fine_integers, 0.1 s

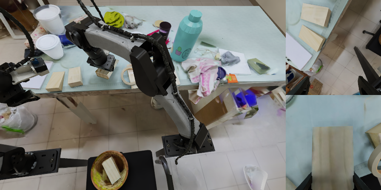R 374 15 71, 26 -11 -96, -42 -91 -1, 57. L 220 249 171, 29 -9 -95, -85 -49 -22, 76. Camera -43 -80 580, 45 -10 -89, -12 -99 6
37427,1466,7129,29849,-6649,4296,5679,21983,24867,17076,-26055,15479,-4591,7564

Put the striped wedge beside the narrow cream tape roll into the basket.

31972,895,11089,30125,-4907,4597,4198,22160,25133,17767,-25940,15176,-4856,7622
